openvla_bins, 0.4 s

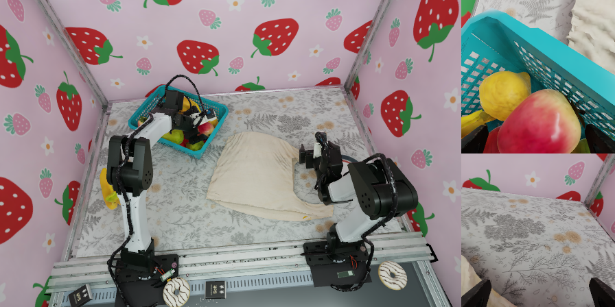R 321 -31 980, 4 -66 75, 98 -10 -15, 92. L -110 -105 1044, 54 6 84, 27 93 -24, 90. Camera 900, -2 -54 -84

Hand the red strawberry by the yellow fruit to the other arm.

128 128 128 128 128 128 255 128 128 128 128 128 128 204
